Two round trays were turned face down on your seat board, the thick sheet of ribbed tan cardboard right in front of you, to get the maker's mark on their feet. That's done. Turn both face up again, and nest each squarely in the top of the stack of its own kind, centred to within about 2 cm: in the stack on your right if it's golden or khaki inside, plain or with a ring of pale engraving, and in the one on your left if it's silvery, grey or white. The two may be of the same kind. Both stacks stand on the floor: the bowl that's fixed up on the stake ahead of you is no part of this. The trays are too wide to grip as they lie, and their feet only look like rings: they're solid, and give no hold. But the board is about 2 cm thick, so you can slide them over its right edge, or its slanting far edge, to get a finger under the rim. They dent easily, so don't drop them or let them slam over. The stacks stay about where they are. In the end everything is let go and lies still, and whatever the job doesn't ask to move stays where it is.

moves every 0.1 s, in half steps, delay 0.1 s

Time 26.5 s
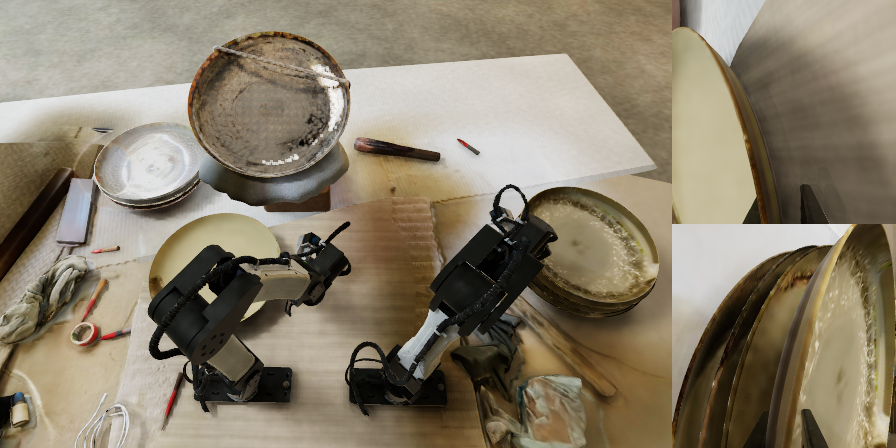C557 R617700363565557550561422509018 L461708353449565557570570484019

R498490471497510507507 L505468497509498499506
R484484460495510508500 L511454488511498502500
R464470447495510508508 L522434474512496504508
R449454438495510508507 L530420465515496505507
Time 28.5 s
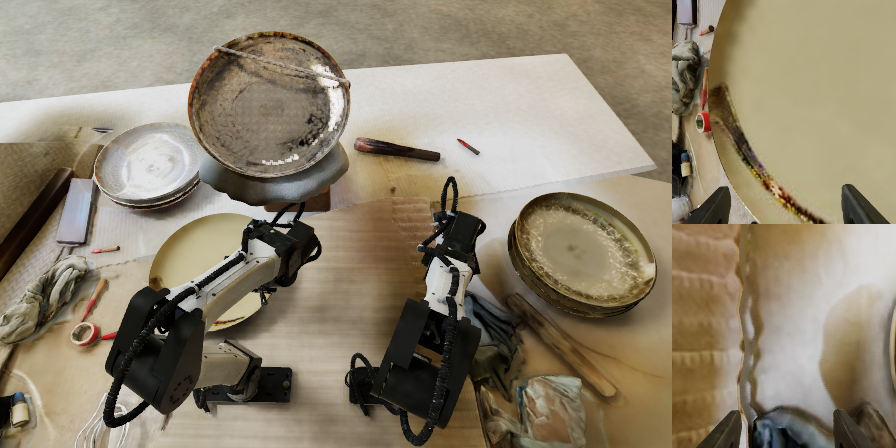C557 R564699351533585541593463502054 L439687338432570523574564523064

R449494480504522517500 L433472481501484521506
R444494479505522518500 L430468476501482521506
R426496481503522524500 L415460471503474519500
R449492483504520517500 L431462477503484519500
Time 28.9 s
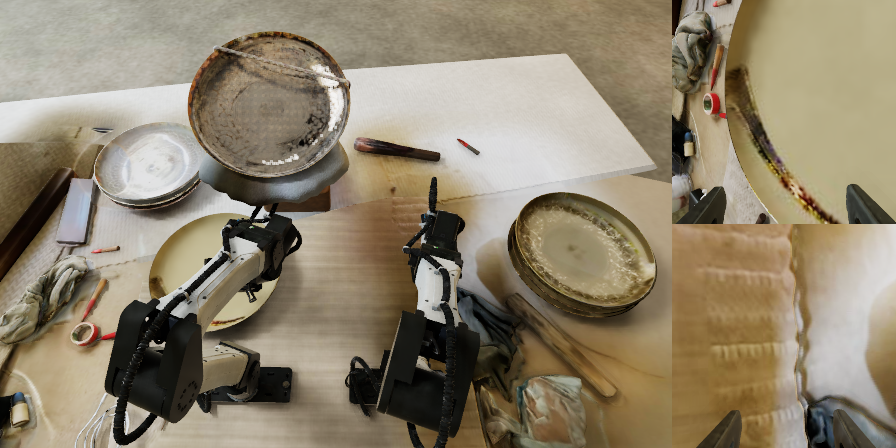C557 R554701350525589539596474498054 L430685335430570514570564533070

R446494482503522519500 L435460480501484521500
R439494482504522521500 L433456481501482521500
R420494482504520526500 L423450476501476521500
R445492485504518521500 L441452485504484521500
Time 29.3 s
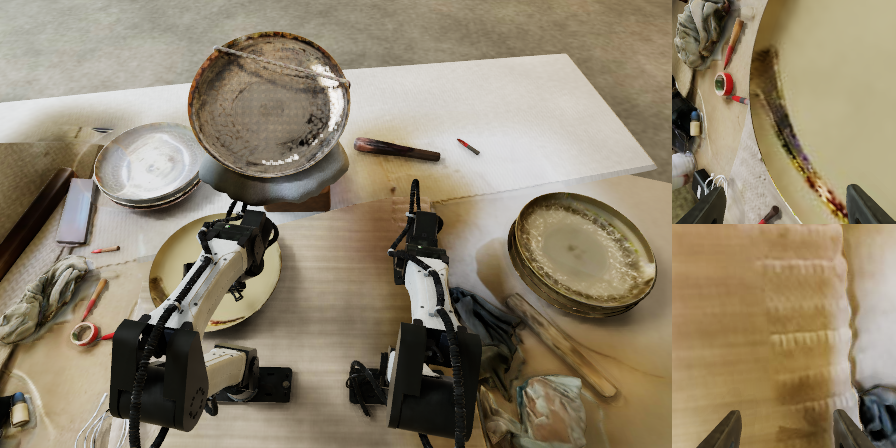C557 R542702348517592537599485494054 L422684330429570503565564541070

R446492482504520521500 L442450492504484521506
R439492482503522524500 L440450491502482522506
R420492482504520528500 L428446487501474523500
R444490486504518521500 L442454492500482522500
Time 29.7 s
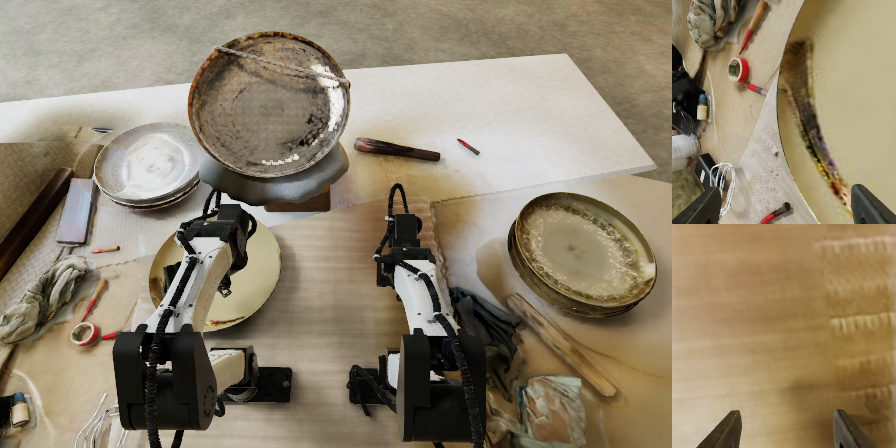C557 R533703346508593536599495490054 L416681329429570497560563548075

R445490485502520522500 L443458496496482524500
R440488484502522525500 L437460495495478522500
R422488481502520529500 L427458494495472522500
R446488487502518522500 L441460497496480524500
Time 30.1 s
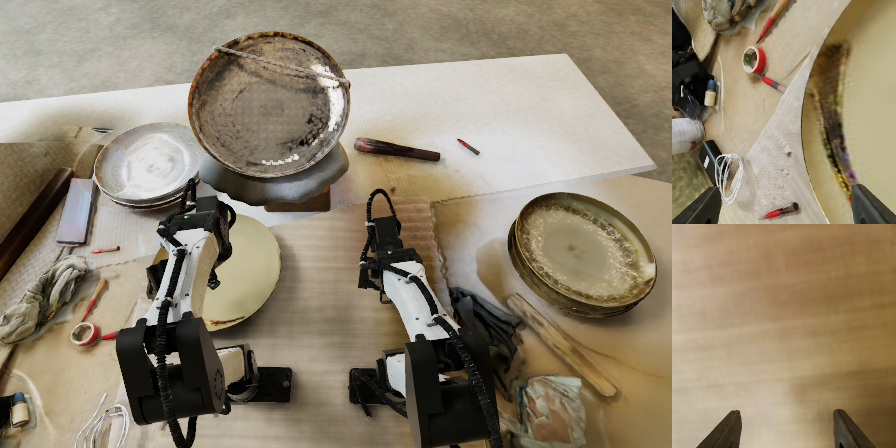C557 R519704344496594534598509485054 L408679327430570485552563557075

R446486487502520522496 L441460500496482524500
R439484487502522525500 L432458501493478523500
R421484484502520529500 L416454499493470523500
R445484492505518523500 L433458500493480523500
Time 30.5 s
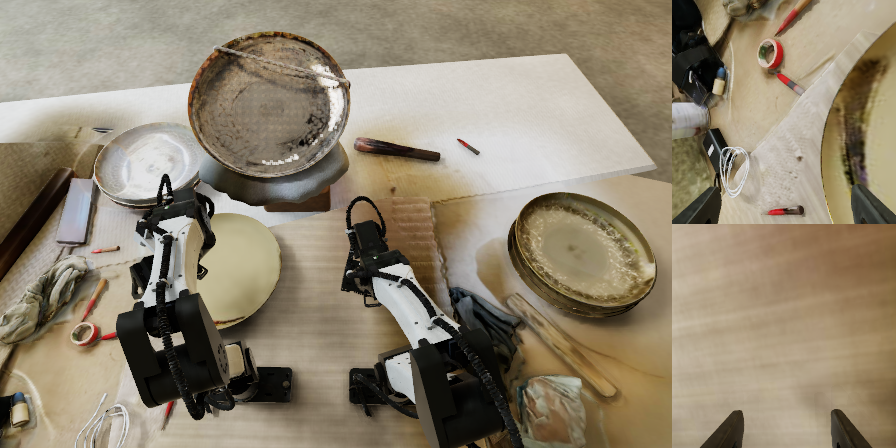C557 R508704340486594531596520481051 L401677327433570476544564563075

R446480497506520525500 L434458497492480521500
R435474501508522528500 L427454497492478521500
R416472499510520534500 L411450498491472520500
R409468499509522537500 L432458494490480521500
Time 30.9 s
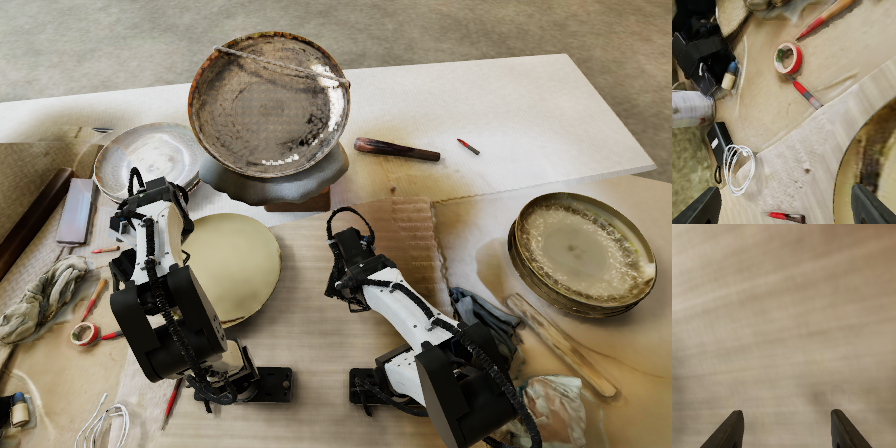C557 R500705337479594529593528476051 L394674328436570469536563569075

R409466499509524540500 L460468490489490519500
R408462501509524540500 L480472487486498519500
R408462501507524541500 L481472489486500519500
R410460500505526542500 L479472490487500517500
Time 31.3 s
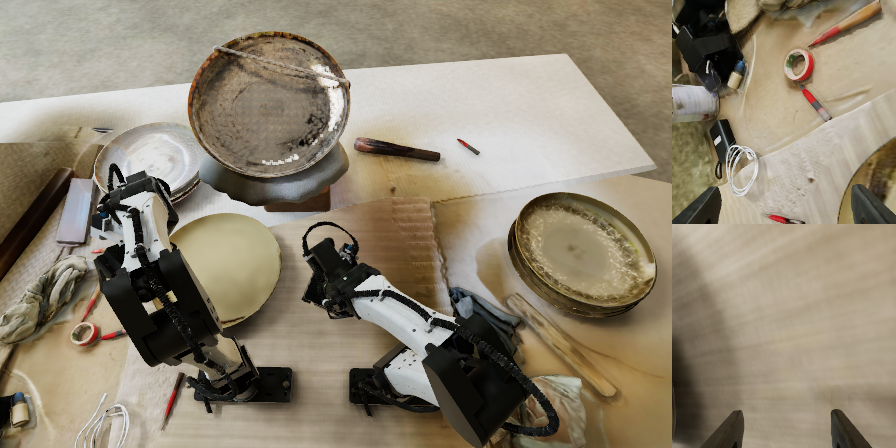C557 R485703332465589529585543470051 L389673329438570466532563570075

R415462500504524540500 L479472490489500519500
R438468506506522532500 L479472490489500519500
R447472510506520527500 L479472490489498519500
R453472511506518525500 L479472490489498519500
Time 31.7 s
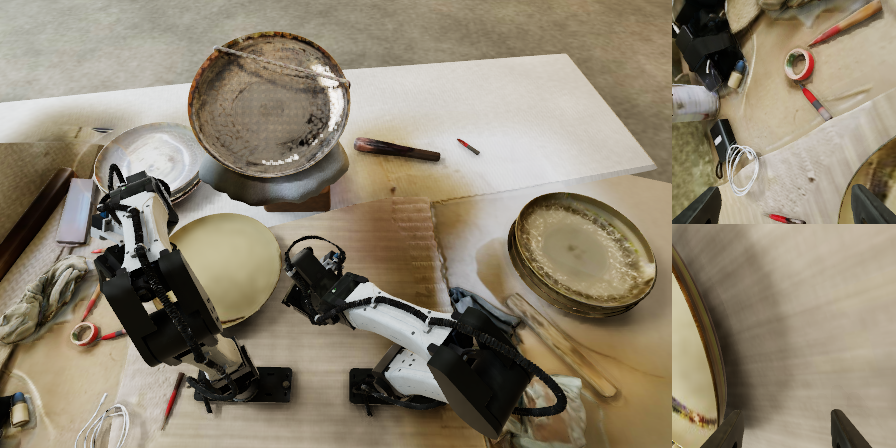C557 R474701329455584530577554464051 L389673329438570466532563570075

R452472510506516525500 L479472490489500519500
R458472512507514522500 L480472491489500519500
R465472515507514519500 L479472492489500519500
R470474517508514516500 L479472492489500519500
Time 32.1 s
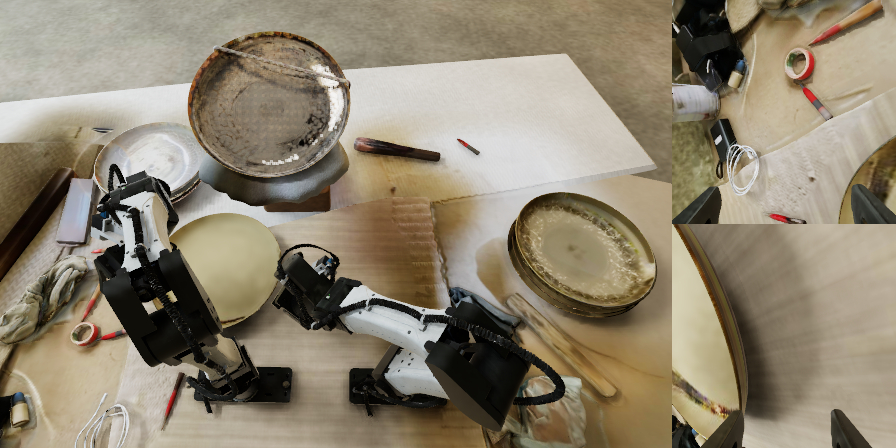C557 R469700327449581529571558461051 L389673328438570465532563570075

R472474516510512515500 L479472492489500519500
R473474517511512514500 L479472492489500519500
R475474516511512514500 L479472492489500519500
R479476518510512512500 L480474491489500519500
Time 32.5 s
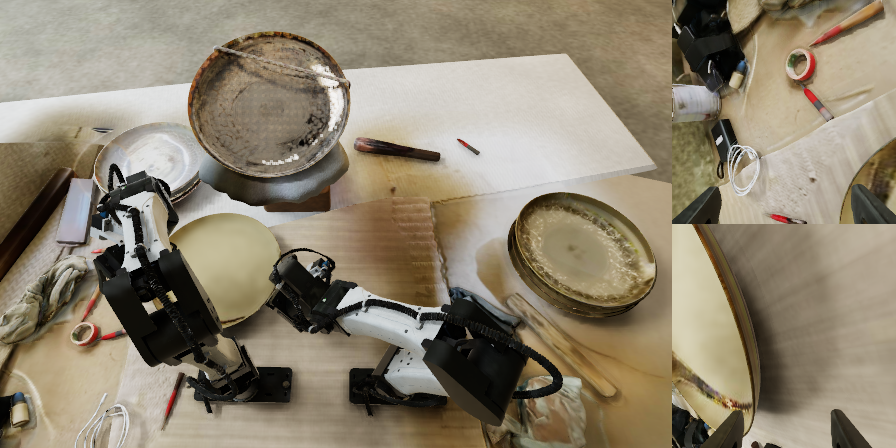C557 R465699326446579528568561459051 L389672328437569465531564570075

R485476521511512510500 L483480492491500515500
R490478525513512509500 L487484491491500513500
R492478524513510506500 L490486495492500510500
R493478523513510506500 L491488494494500509500
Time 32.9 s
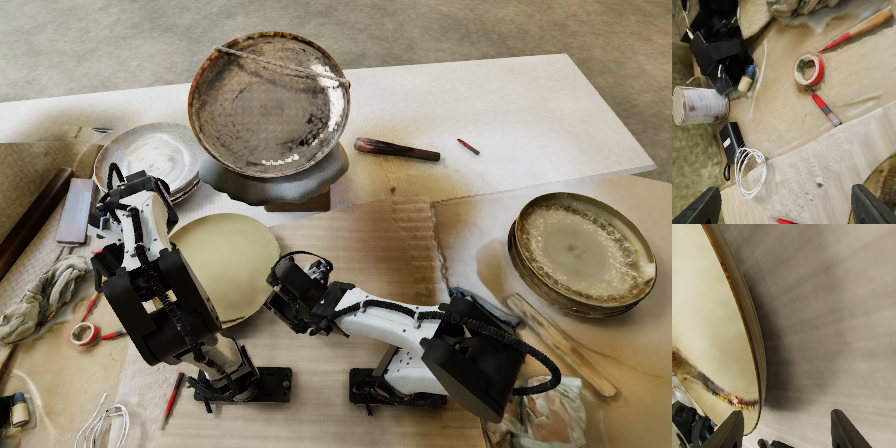C557 R464699326445578529566562458051 L388671328435566464529567569075

R495480522513510506500 L491488494494500509500
R496480524513510506500 L491488494495500510500
R496480524513510506500 L491488494495500510500
R494478525513510506500 L492488495495500508500
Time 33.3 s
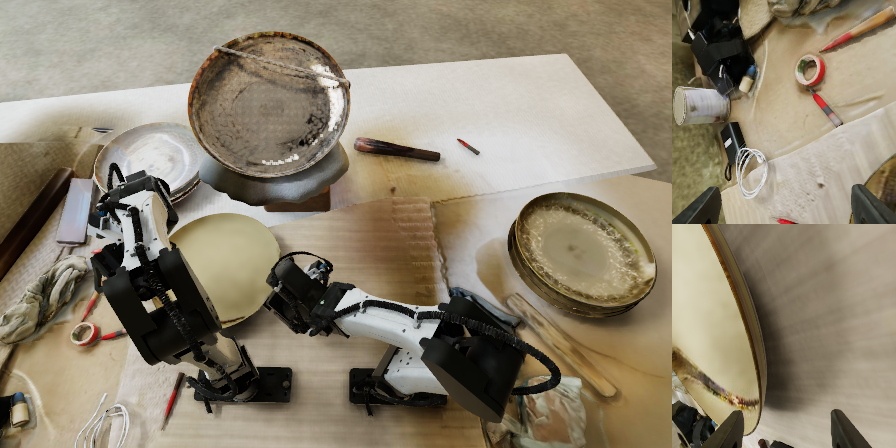C557 R464699325445578529566562458051 L388671328434566463529567568075

R494478525513510506500 L492488495495500508500
R494478525513510506500 L492488495495500508500
R496478524513510506500 L492490495495500508500
R496478524512510504500 L492490495495500508500
R497480521512508504500 L492488495495500508500
R496480519511506502500 L492488495495500508500
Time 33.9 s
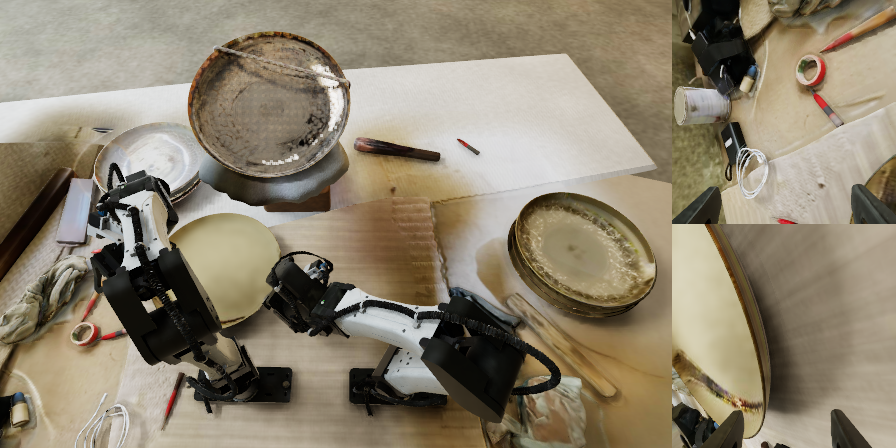C557 R464699326445578530565563458051 L388671328434566463529567568075

R496482517509506504500 L492490495495500508500
R496480517509506504500 L492490495495500508500
R495480518509506504500 L492490495495500508500
R496482517509506504500 L492490495495500508500
R496482517509506504500 L492488495496500509500
R495482518509506504500 L492490495495500508500
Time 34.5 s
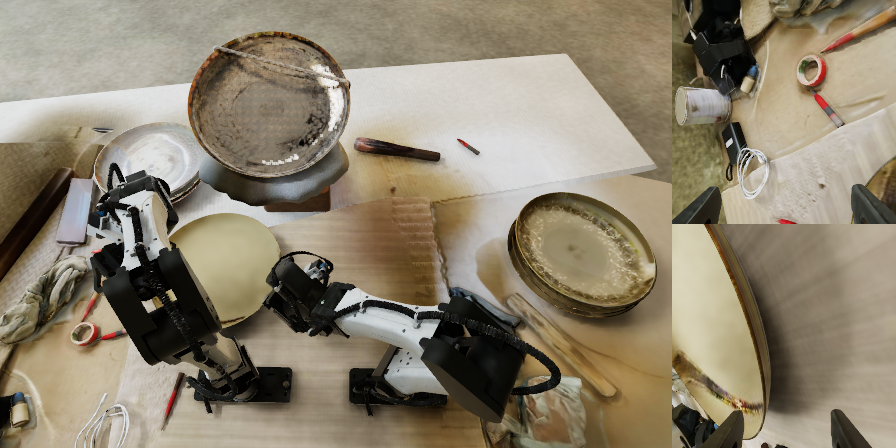C557 R464699326445578530565563458051 L387671328434565463528568568075

R496482517509506504500 L493492497497500507500
R496482517509506504500 L496494498
R495482518509506504500 L496496498
R495482518509506504500 L497496499
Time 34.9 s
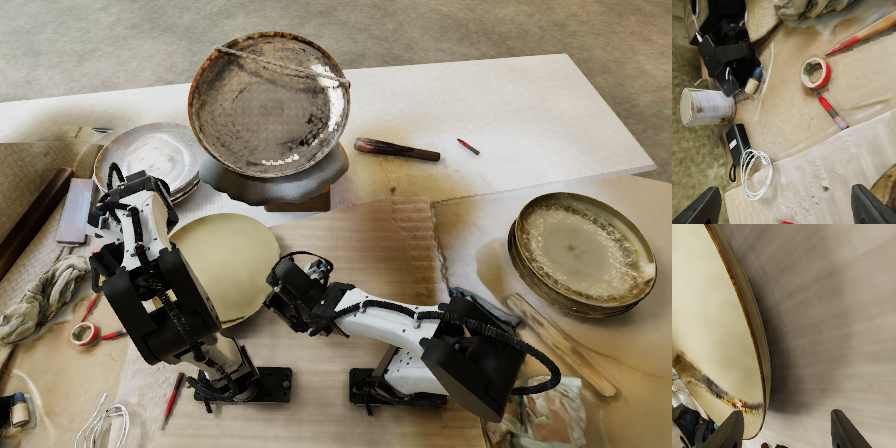C557 R464699326445578530565563458051 L387670327433564462528568567075

R496482517509506504500 L497496499
R496482517509506504500 L497496499
R496482517509506504500 L497496499
R496482517509506504500 L497496499
R496482517509506504500
R495482515509506504500
R493482512508504505500
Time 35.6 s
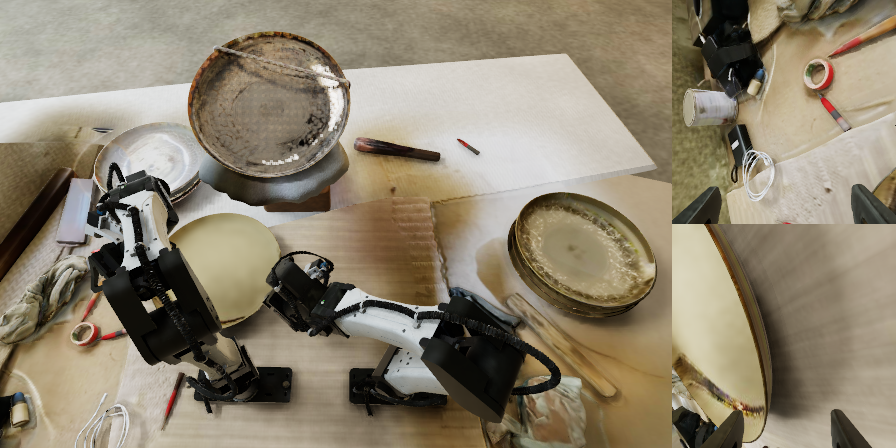C557 R464698327446577532565563458051 L387670327432563462527569567075

R494484509505502504500
R494486506503502505500
R494486506
R494486506
R496486505
R496488505
R496488505
R496488505
R496488505
R480502513
R470514519
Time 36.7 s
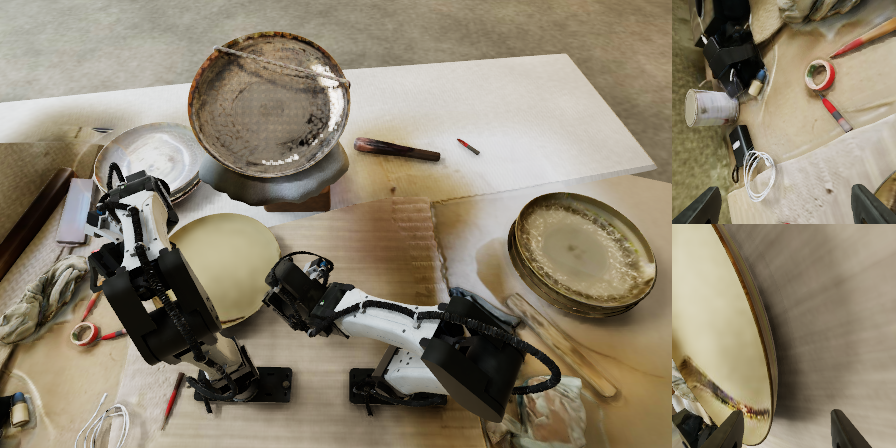C557 R463698328445576535564565458051 L387670327432563462527570567075

R470516519
R469518518502498503493
R467508519505498504493
R469508518
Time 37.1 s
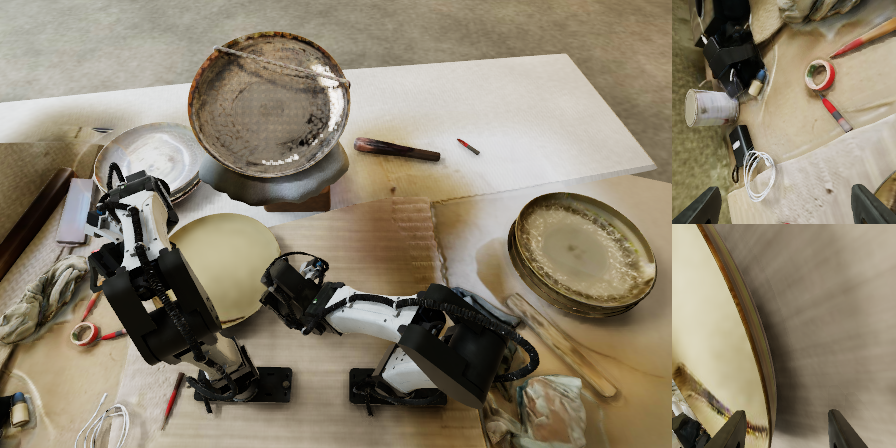C557 R461702330446577534564564458046 L387670327432563462527570567075

R472508516502498503495
R472502516503498505500
R472500516503498505500
R474500514
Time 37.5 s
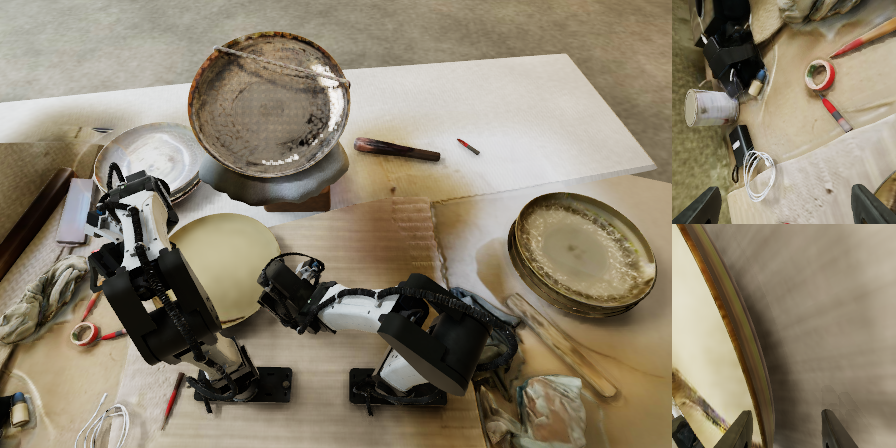C557 R458705332446577534564564458040 L387670327432563462526569567075

R475500513
R477500512502498503486
R479500511502498503486
R482498509502498503466
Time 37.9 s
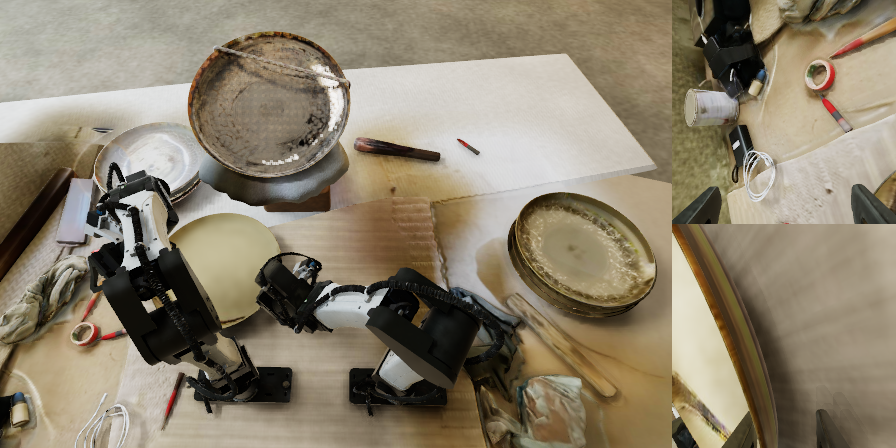C557 R457707333445576535564565458027 L387670327432563462526569567075

R484496508502498503473
R490498504500498500490
R495502503
R495502503
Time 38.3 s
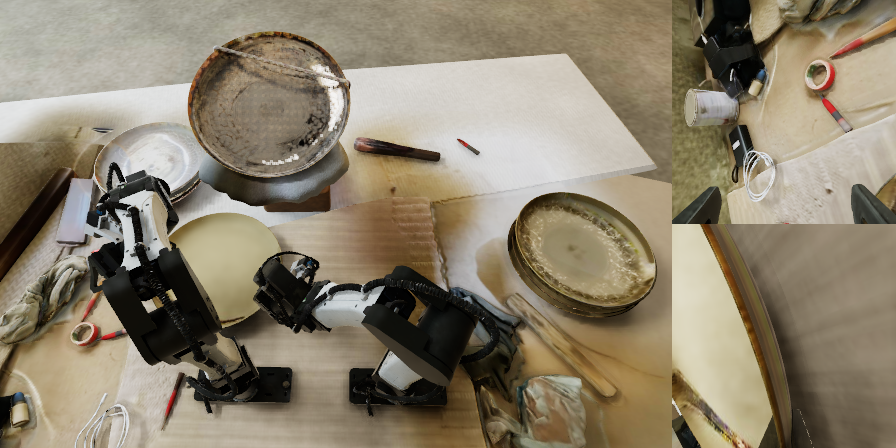C557 R455706333444575535563566459005 L387670327432563462526569567075

R495502503
R495502503
R495502503
R495502503
R495500503
R495500503
R495502503
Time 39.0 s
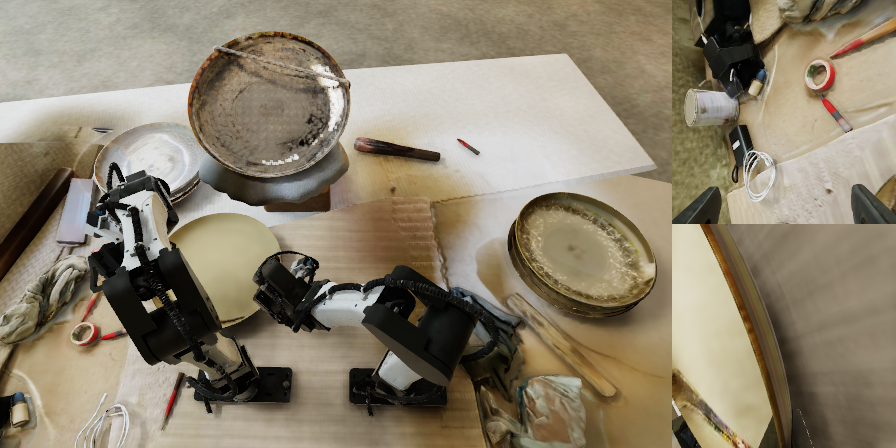C557 R455706333444575535563566459005 L387670327432563462526569567075

R495502503
R495502503
R495502503
R495502503
R495502503
R495502503
R495502503
R493480504502502503496
R491460508504502507496
R491438513508504512496
R491420515510506515496
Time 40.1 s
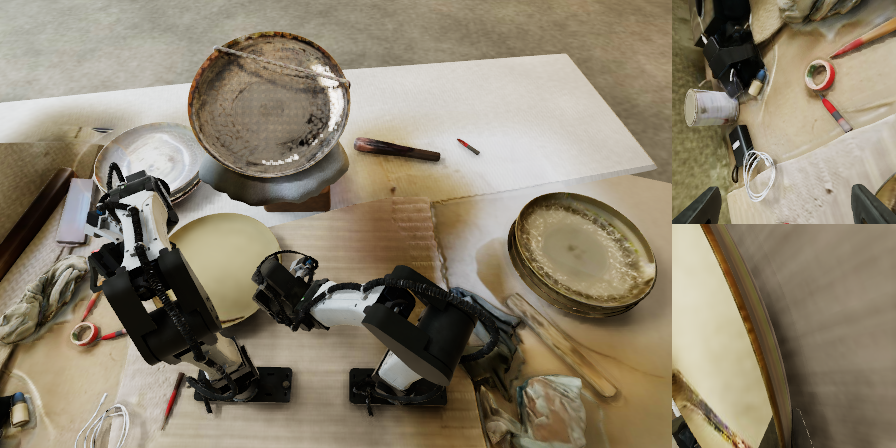C557 R455706333445576535564565459005 L387670327432563462526569567075

R499400517513512520496
R502382522515518524496
R507366529519524530496
R505350537525528536496
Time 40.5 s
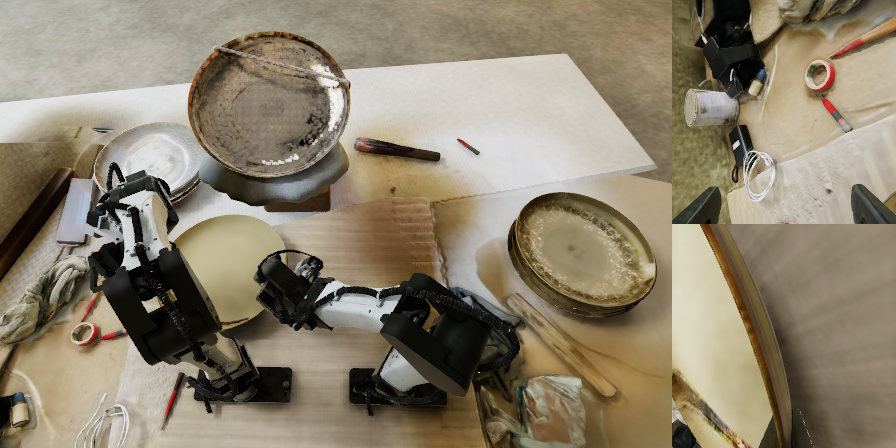C557 R461702331450580534566560454005 L387670327432563462526569567075

R500334548531530542496
R493318556537530547496
R487300561542530554496
R484286565545530559496
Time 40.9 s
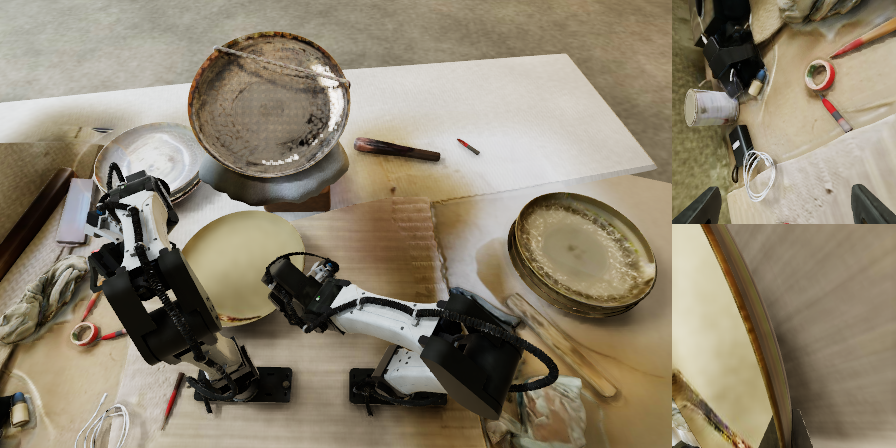C557 R469696330457581540562559448005 L387670327432563462526569567075

R496280564546534561496
R511278562546538561496
R551292550539546551496
R584306539534552542496
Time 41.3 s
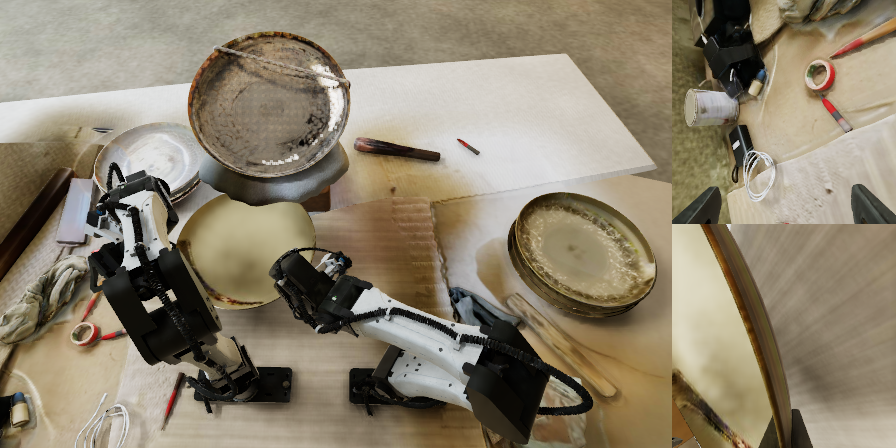C557 R474682332456574550550567445005 L387670327432563462526569567075

R627314528530562536496
R660320521528570529496
R686324517528580522496
R703330513531586516496
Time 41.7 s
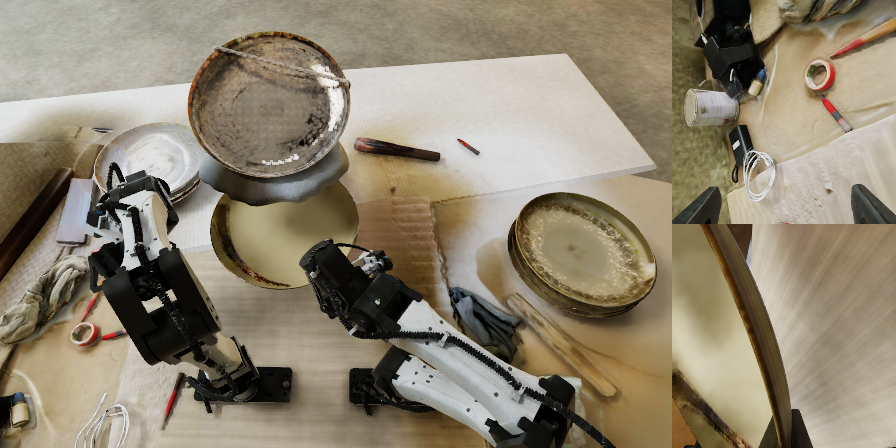C557 R493669331467574558535567434005 L387670327432563462526569567075

R697350515533588510496
R688370516533586503496
R666394529531578500496
R644408548531568497496
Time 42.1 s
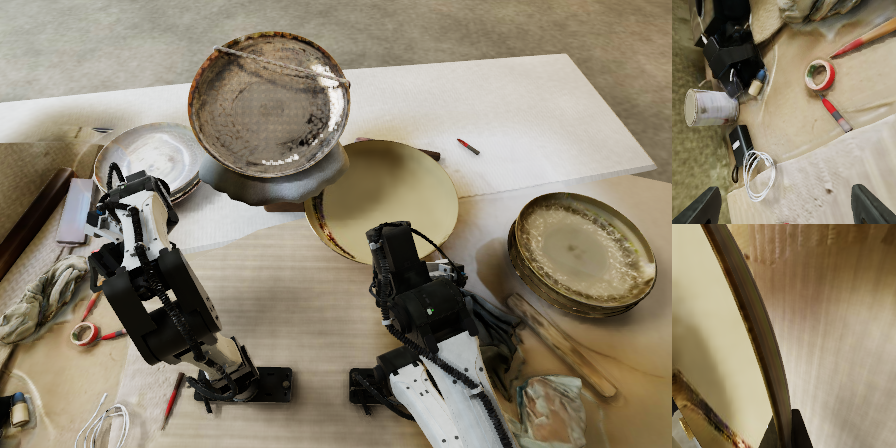C557 R530656330508576564492565424005 L387670327432563462526569567075

R647402577543558494496
R660390607555552486496
R684384622565548475496
R713370630572548461496
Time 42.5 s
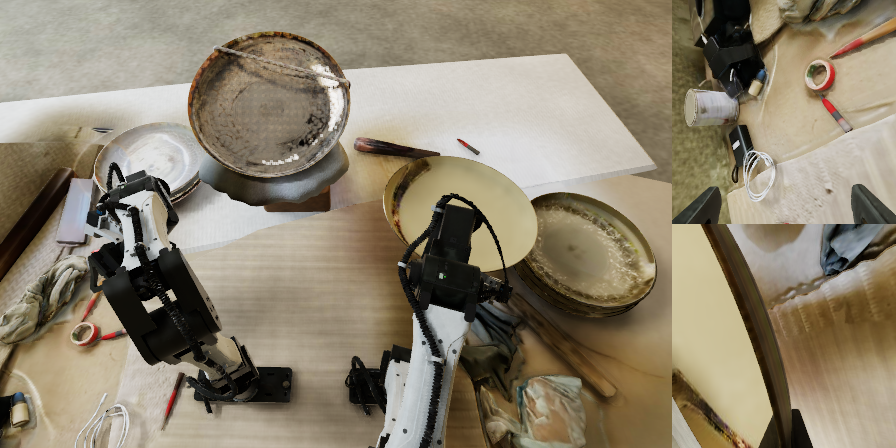C557 R554661333528584547458555427005 L387670327432563462526569567075

R730364623577546449496
R747364615575546443496
R756366600573548437496
R761364590570550432496
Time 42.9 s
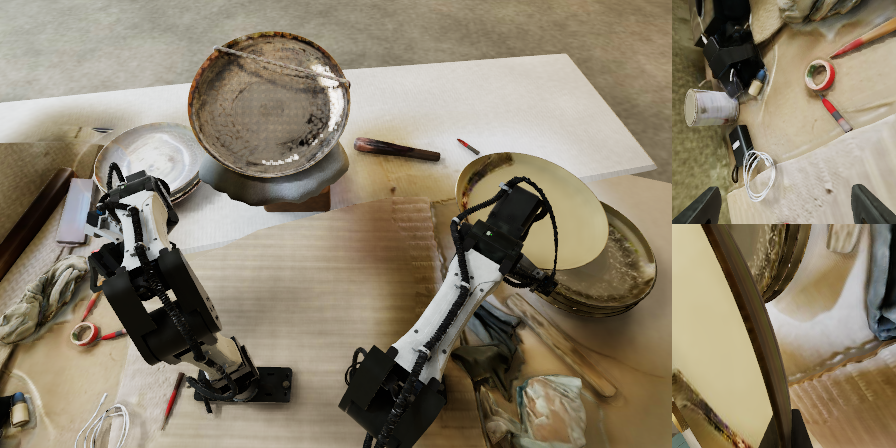C557 R585666343544580541442560445005 L387670327432563462526569567075

R749358574568550428496
R741344562566552425496
R709342552563546424496
R685344545560540424496
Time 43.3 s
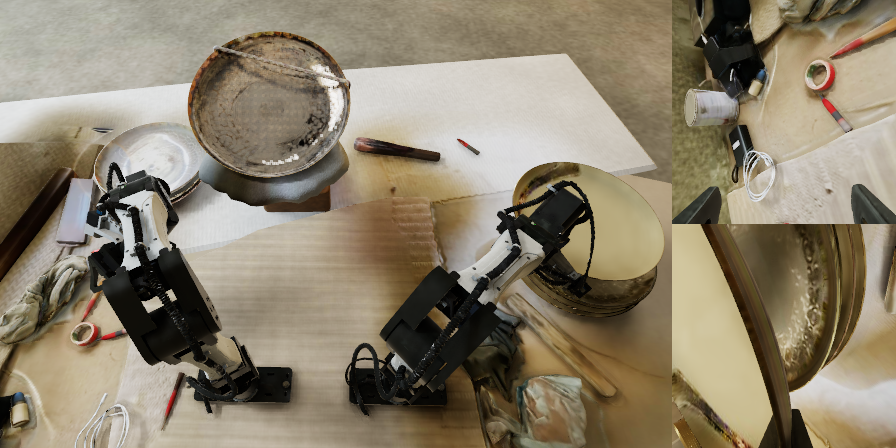C557 R608676347555577533435564459005 L387670327432563462526569567075

R642360540555528427496
R609378537550520433496
R586396538546514438496
R571416538542510443496
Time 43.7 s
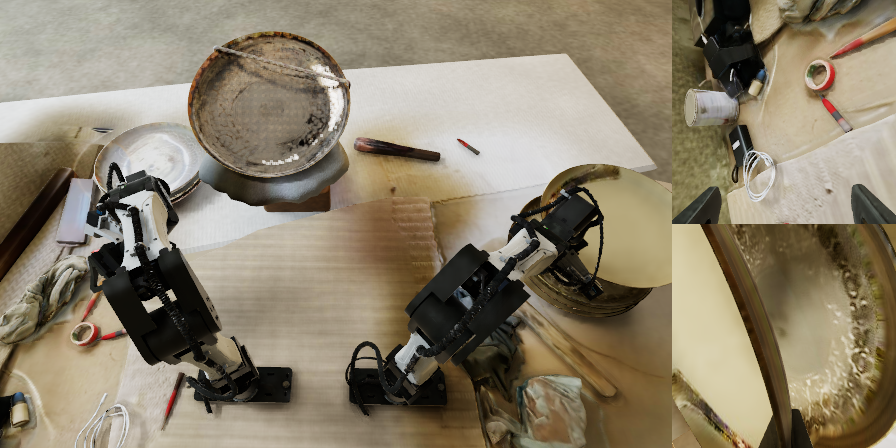C557 R621681349565570531436572471005 L387670327432563462526569567075

R559428536534506450496
R551428536532504454496
R547420529528504458496
R547414529527504461496
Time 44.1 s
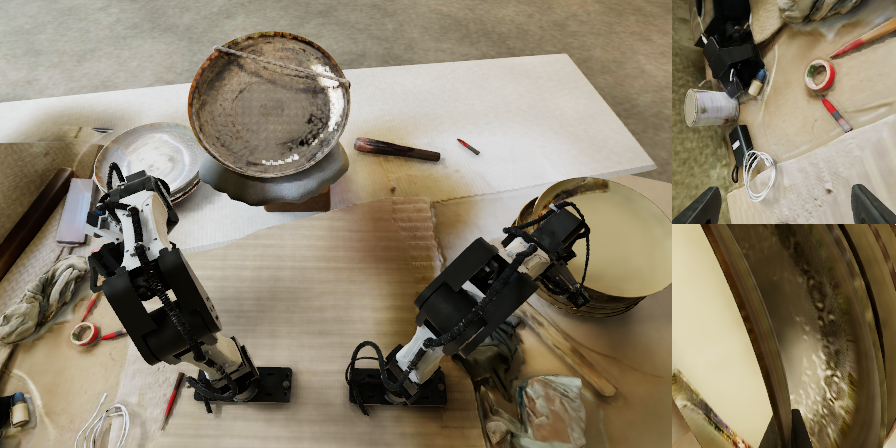C557 R619694348561574528433568469005 L387670327432563462526569567075

R533440522519502474496
R515474512509500487496
R498494501502498496496
R483510492495496503496
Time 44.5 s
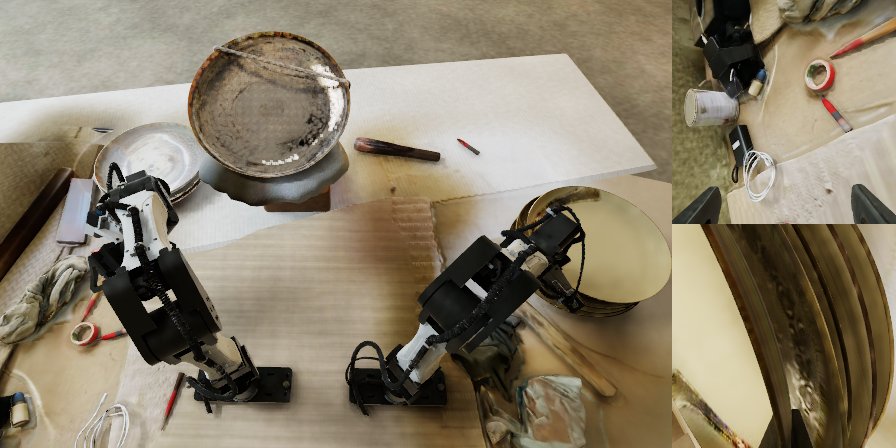C557 R619696347560575527432566468005 L387670327432563462526569567075

R484508494495496503496
R485508495497496502496
R486506497
R486506497
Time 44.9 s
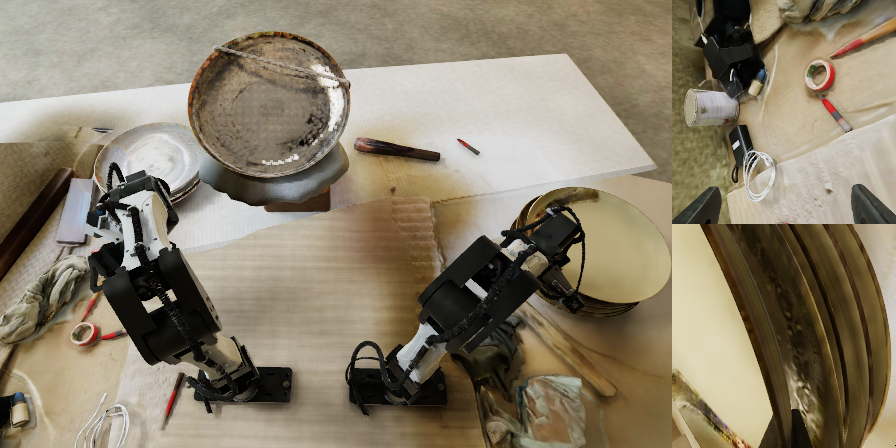C557 R619696347560576526432565467005 L387670327432563462526569567075

R486506497
R486506497
R486506497
R486504497
R490498499
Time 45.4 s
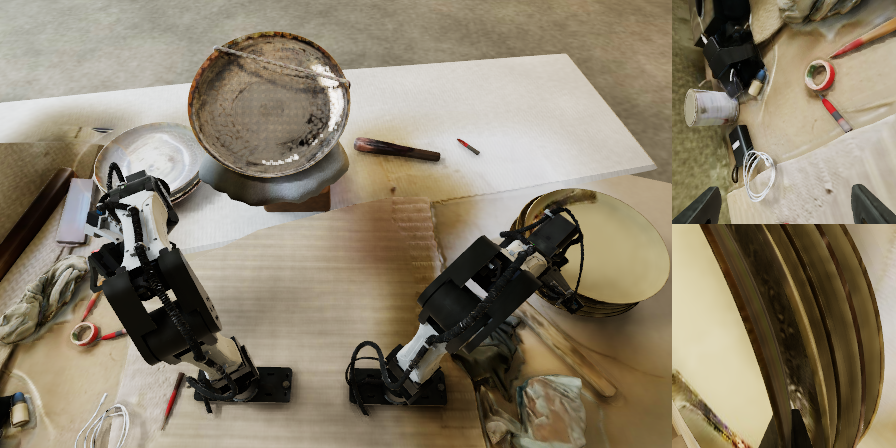C557 R618697346560576526432565465005 L387670327432563462526569567075

R490498499
R490498499
R490498499
R490498499
R490498499
R493498500
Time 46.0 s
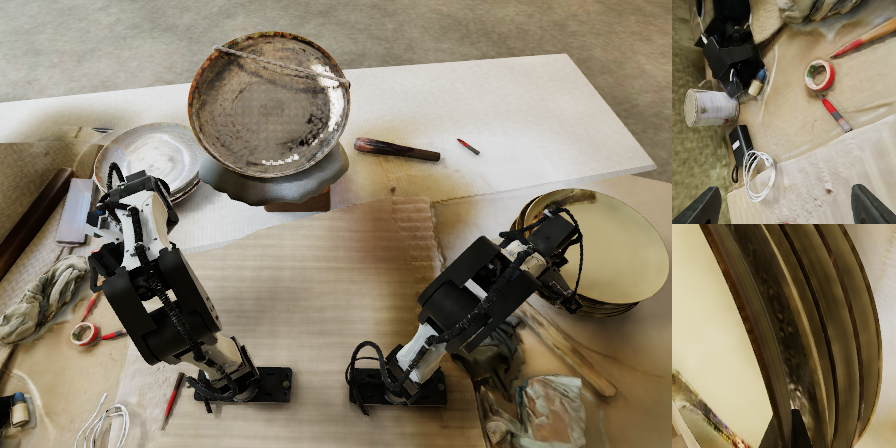C557 R618697346560576526432565465005 L387670327432563462526569567075

R496498498
hold
hold
hold
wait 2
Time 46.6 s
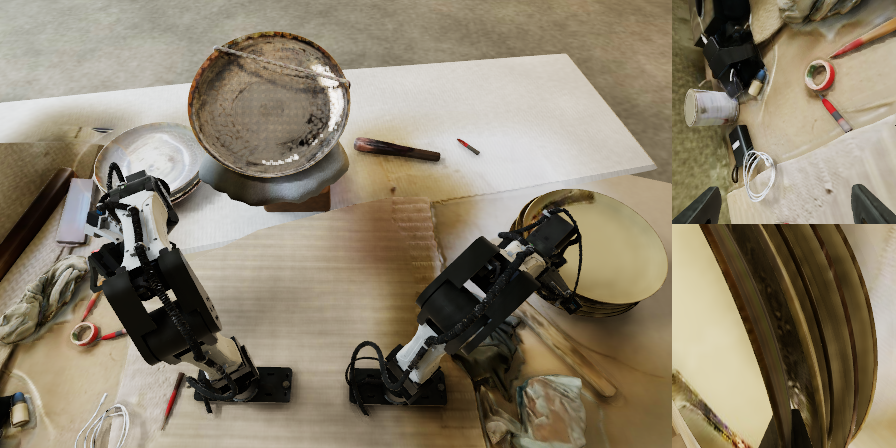C557 R617697346559576526432565465005 L387670327432563462526569567075

hold
hold
hold
R501496502501500502514
R505494504501500502512
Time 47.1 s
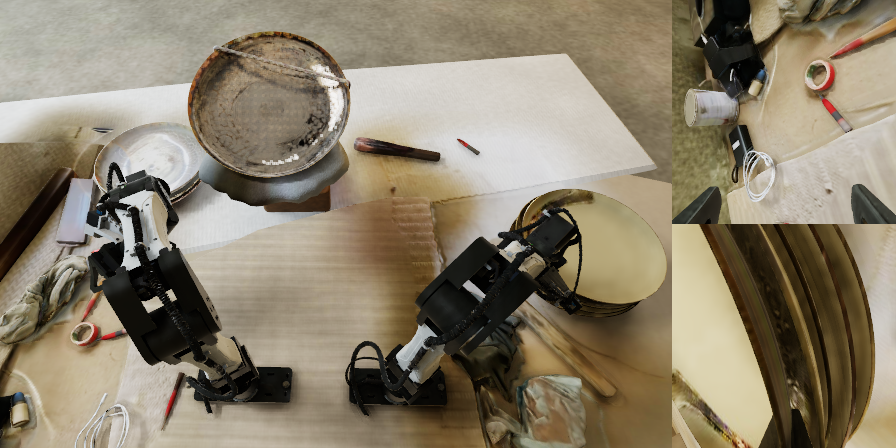C557 R617697346559576526432565465006 L387670327432563462526569567075

R505490504501500502518
R501492502498500504508
R491480496498500504507
R479468490
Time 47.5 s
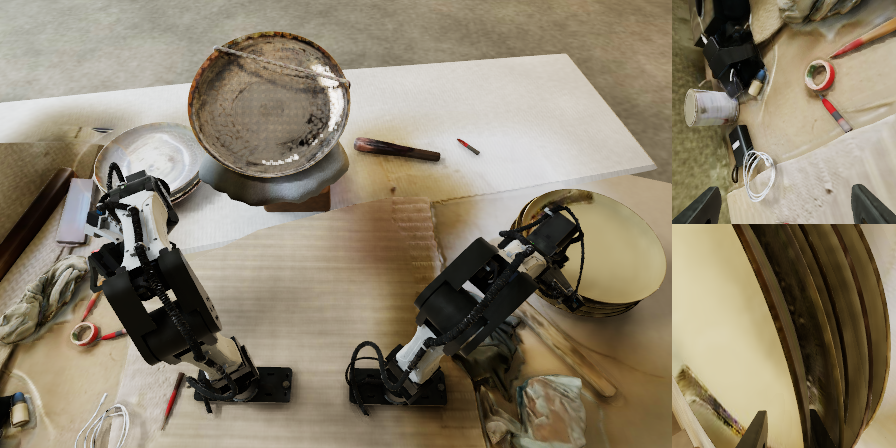C557 R617695347560575528433566466024 L387670327432563462526569567075

R468446483497502502508
R461432475496502500507
R454424477496502500527
R452422476496502500524
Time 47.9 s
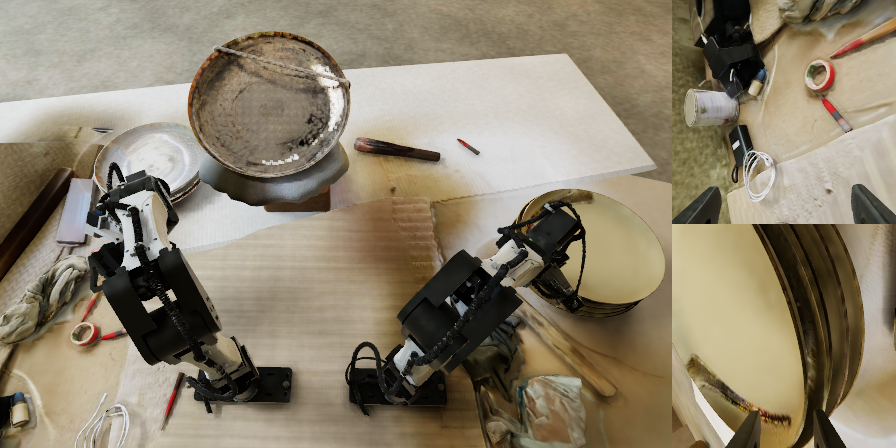C557 R610685344558576529432565466042 L387670327432563462526569567075

R463438479494504499533
R474454481493504500521
R490478488492504498511
R502488492492504498500
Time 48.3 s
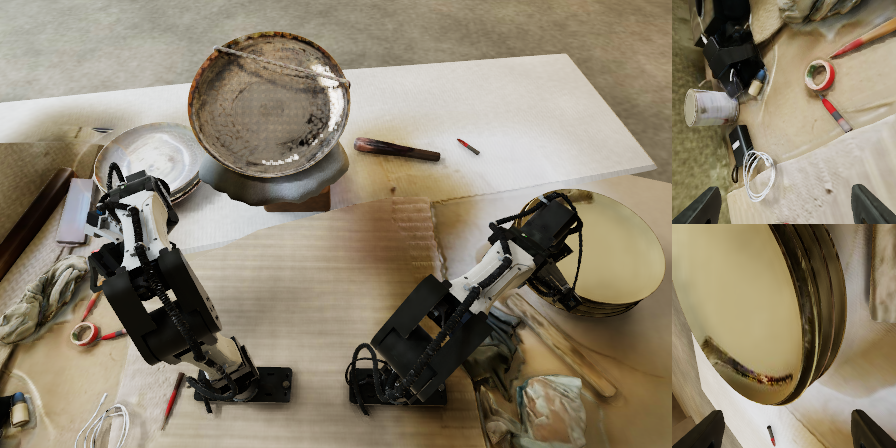C557 R604677341557577530431564466074 L387670327432563462526569567075

R510490496492504495500
R513488499494504494500
R516484499496504493500
R517482501497504492500
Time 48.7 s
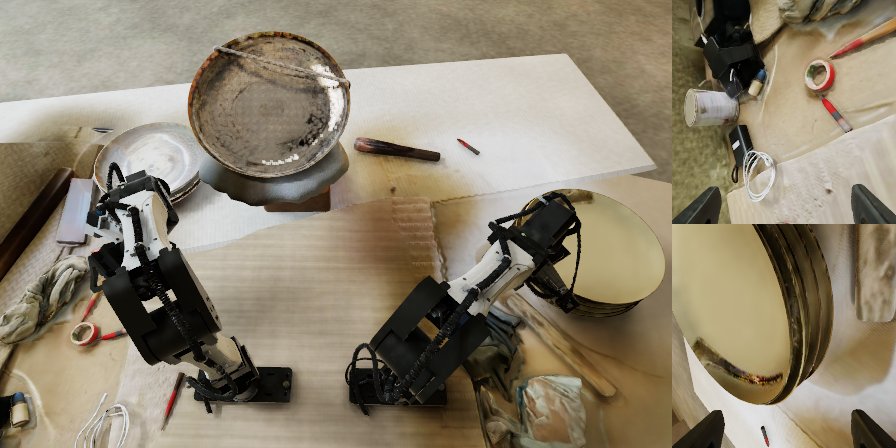C557 R603678341555578529430562465074 L387670327432563462526569567075

R518482503496504490500
R518482503496504490500
R518482503496504490500
R518482503496504490500
R518482503496504490500
R518482503496504490500
R517486501497504492500
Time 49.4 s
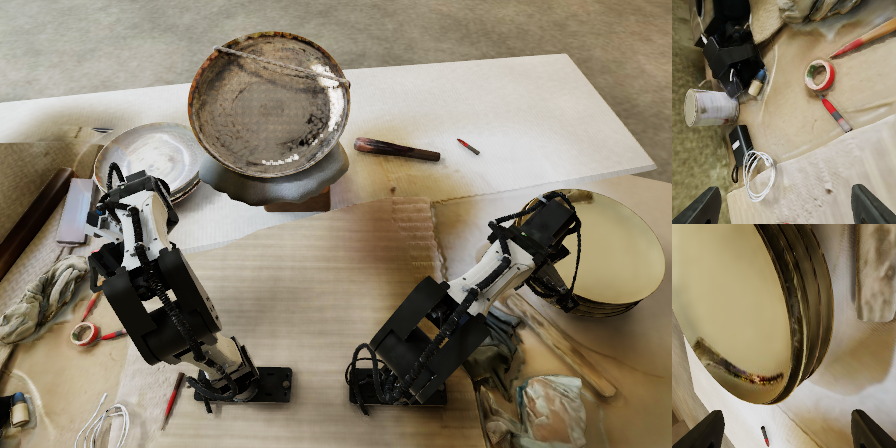C557 R603677341556577529431563465074 L387670327432563462526569567075

R513494499497504495500
R509502499
R507504500
R506504501
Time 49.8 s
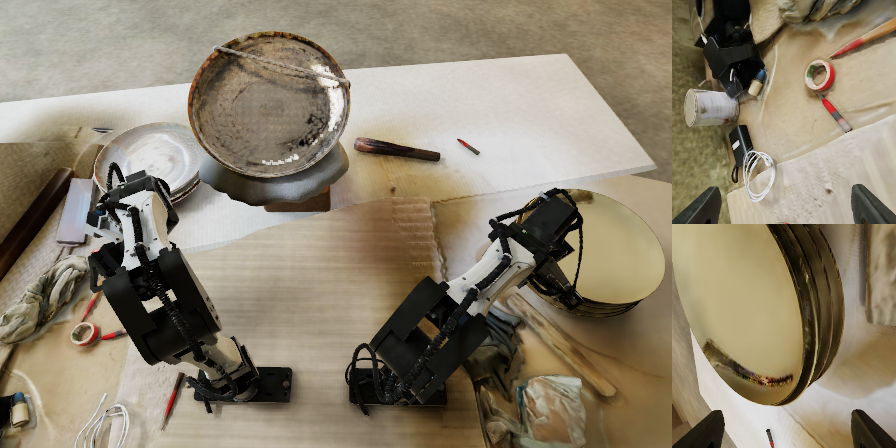C557 R604675341558576528432564465074 L387670327432563462526569567075

R506504501
R506504501
R506504501
R506504501
R506504501
R506504501
R504506502
